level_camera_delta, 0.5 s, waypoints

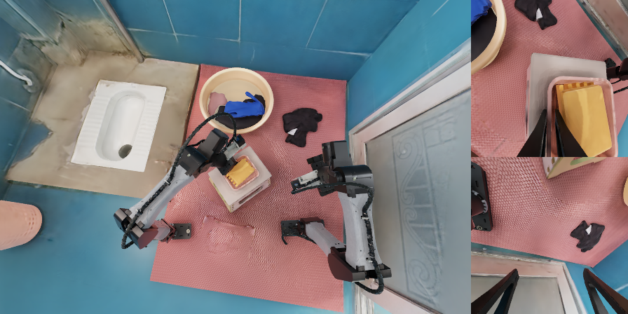R 295 718 131, 7 98 21, -32 -18 93, 93. L -16 744 187, 54 83 12, 56 -25 -79, 14. Camera 975, -2 96 27, 100 2 0

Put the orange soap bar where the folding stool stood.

R537505534500520509499 L493457483511498509536
